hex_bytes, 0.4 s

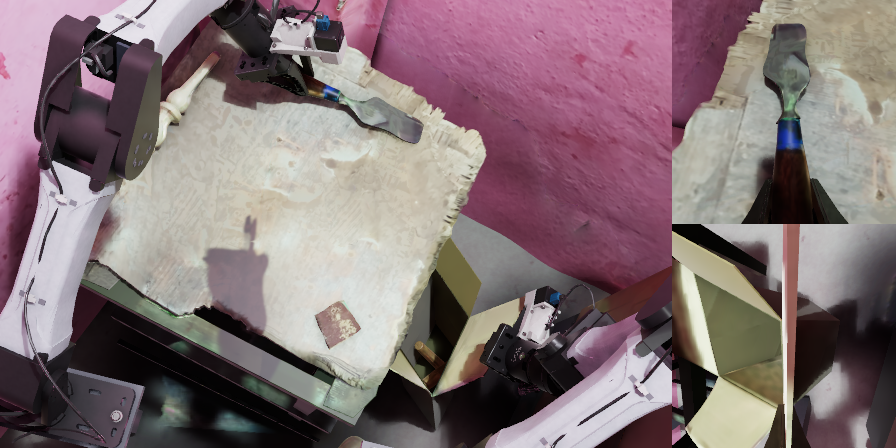R 359 1054 156, -19 92 33, 86 32 -39, 2. L 42 830 480, 62 76 -21, -29 -3 -96, 26. Camera 866, 10 94 31, 99 -11 0

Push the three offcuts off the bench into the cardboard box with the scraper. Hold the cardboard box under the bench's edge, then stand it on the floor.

8129CD7AB6518117E4FFF77F7F48758238057FEFFF
